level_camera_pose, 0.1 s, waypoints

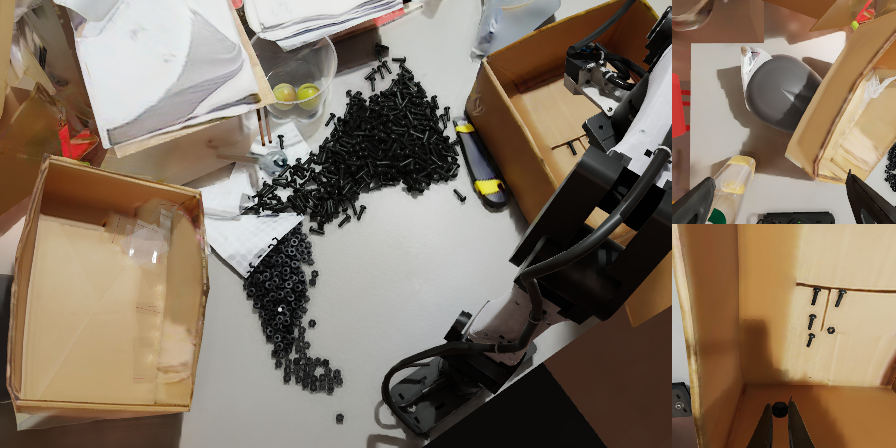R 342 782 380, -2 100 4, 87 0 50, 9. L -399 629 77, -22 90 37, 84 -2 54, 92. Camera 932, 0 94 34, 100 0 0
R586696345498600504587500550009 L400657269478590537584498554092

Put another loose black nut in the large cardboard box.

R594700346497599510584497554004
